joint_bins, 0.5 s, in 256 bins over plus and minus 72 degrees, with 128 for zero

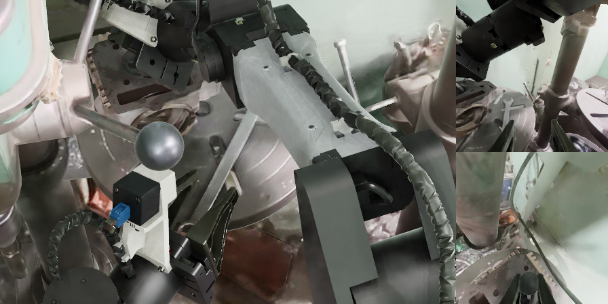R joints 18 116 90 -14 -28 -48, 499 12 612, 49 66 -57, 87 -34 36, 19. L joints -52 104 28 78 -19 -9, 310 -74 614, 83 -55 3, -55 -82 17, 40. Camera -115 -89 1386, 52 0 -86, -2 -100 -1

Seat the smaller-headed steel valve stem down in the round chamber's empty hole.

127 129 124 134 128 128 0 128 128 128 128 128 128 110
